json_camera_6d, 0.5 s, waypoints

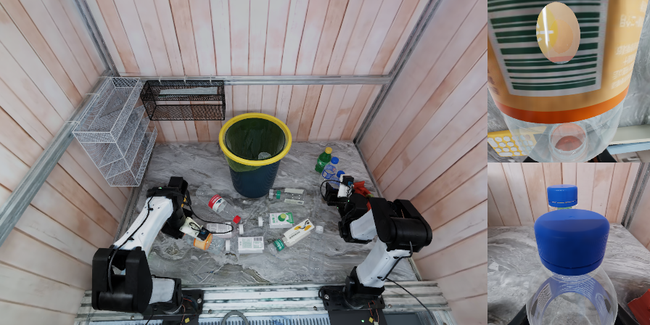R 392 97 954, 0 -63 78, 100 0 0, 58. L -226 256 819, -1 65 76, -39 69 -61, 29. Camera 891, 0 -63 -77
{"right": {"position": [0.392, 0.097, 0.954], "rotation": [-0.002, -0.778, -0.628, 1.000, 0.000, -0.004], "gripper": 0.058}, "left": {"position": [-0.226, 0.256, 0.819], "rotation": [0.920, 0.305, -0.247, -0.392, 0.692, -0.606], "gripper": 0.029}}

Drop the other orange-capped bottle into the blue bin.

{"right": {"position": [0.390, 0.098, 0.949], "rotation": [0.006, -0.764, -0.645, 1.000, 0.000, 0.009], "gripper": 0.050}, "left": {"position": [-0.226, 0.248, 0.813], "rotation": [0.923, 0.304, -0.237, -0.385, 0.706, -0.594], "gripper": 0.023}}
